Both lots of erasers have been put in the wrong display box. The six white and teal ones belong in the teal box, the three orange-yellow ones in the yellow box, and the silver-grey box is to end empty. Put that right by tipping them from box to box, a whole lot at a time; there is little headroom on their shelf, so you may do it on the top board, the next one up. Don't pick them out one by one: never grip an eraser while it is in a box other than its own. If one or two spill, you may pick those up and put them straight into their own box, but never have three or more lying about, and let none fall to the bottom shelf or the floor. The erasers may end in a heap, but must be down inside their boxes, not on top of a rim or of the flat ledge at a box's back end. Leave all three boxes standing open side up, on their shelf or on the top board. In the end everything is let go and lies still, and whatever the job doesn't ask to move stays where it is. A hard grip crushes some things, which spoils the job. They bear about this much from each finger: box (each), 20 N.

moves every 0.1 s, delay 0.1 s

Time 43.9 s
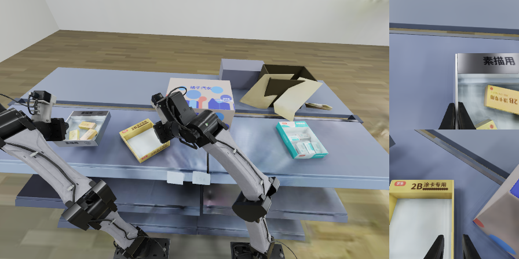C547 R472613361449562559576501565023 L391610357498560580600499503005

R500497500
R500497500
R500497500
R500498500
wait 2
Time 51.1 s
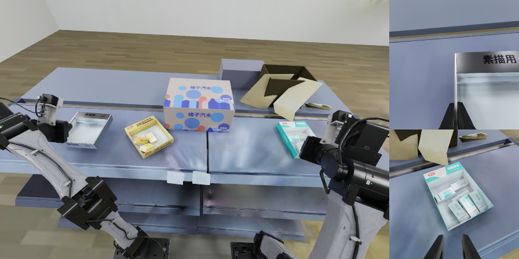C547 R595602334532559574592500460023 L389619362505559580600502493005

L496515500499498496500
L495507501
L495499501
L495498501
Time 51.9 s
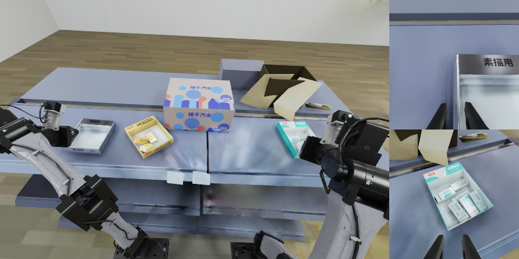C547 R595602334532559574592500460023 L389623361507561579600498493023

L495499501
L496500500
L497501500
L498501499
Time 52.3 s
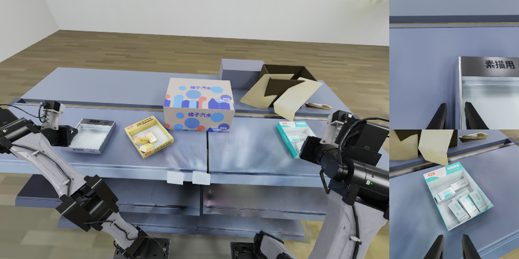C547 R595602334532559574592500460023 L389622362505560580600499494023

L498490499
L499480499
L499470486503500499500
L500474472505500496500
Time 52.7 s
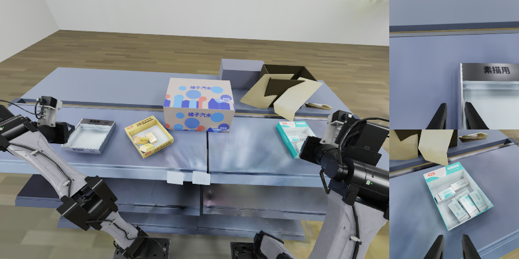C547 R595602334532559574592500460023 L388615361502557582600504495023

L501493475502501492500
L504503487500503493500
L508506500499505494500
L507508504499505495500
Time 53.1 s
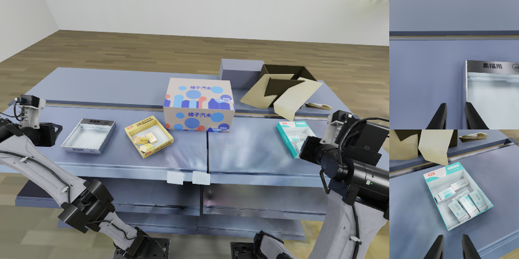C547 R595602334532559574592500460023 L386609353500553585600502499023

L505508504499504496500
L504508504498504497500
L503507504498503497500
L502506503499503498500
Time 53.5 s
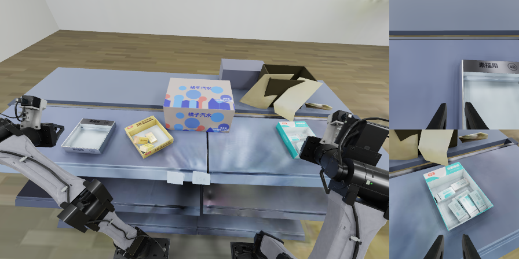C547 R595602334532559574592500460023 L387610354502553585600500497023

L503503502
L502500500
hold
hold
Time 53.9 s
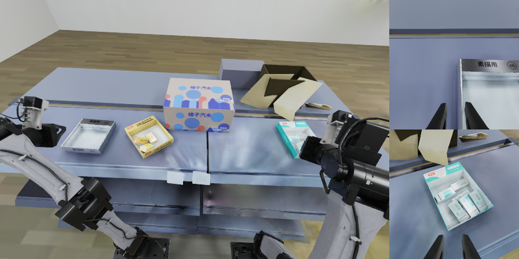C547 R595602334532559574592500460023 L387611354505554584600499495023

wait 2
L507498499498498500500
L514497498497496499500
L529495496494492499485
L540493491492488500485
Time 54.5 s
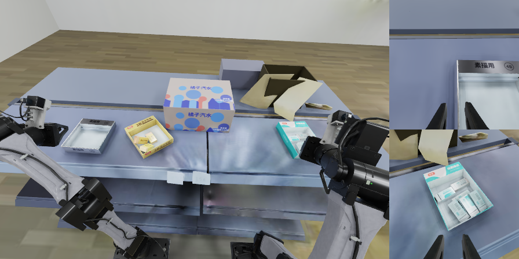C547 R595602334532559574592500460023 L390612355507555583600497494019

L554487485492483504492
L560484482492479506500
L560488480493476507500
L554491479495473506500
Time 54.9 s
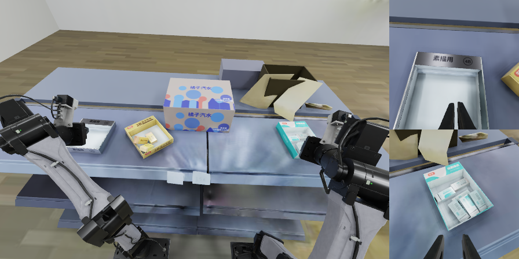C547 R595602334532559574592500460023 L418609351501564577600497501006

L546498478497472504500
L540500478500471504500
L529501479503472503500
L520499480507472503500
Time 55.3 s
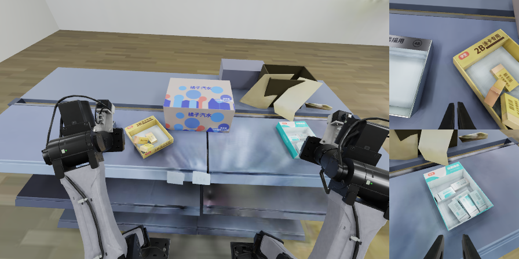C547 R595602334532559574592500460023 L444612344495569572600500507006

L506496485509473502500
L499495489510475501500
L486493494509477501500
L480493497507480501500
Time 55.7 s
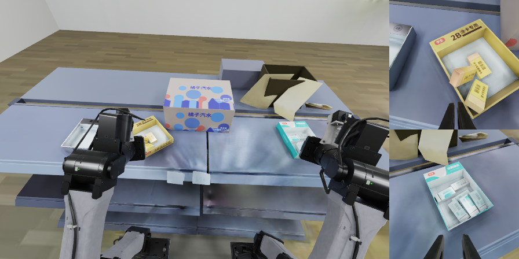C547 R595602334532559574592500460023 L453613340489567574599500514006

L479493498506484502500
L482493498505487502500
L484494498505489502500
L485494498504491502500
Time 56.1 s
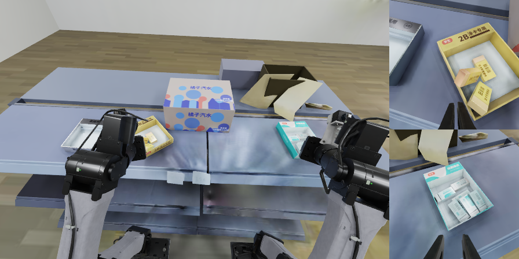C547 R595602334532559574592500460023 L451612340484566574597499523006

L487494499504493502500
L491495500504495502500
L494496501503497502500
L497496503502498501500
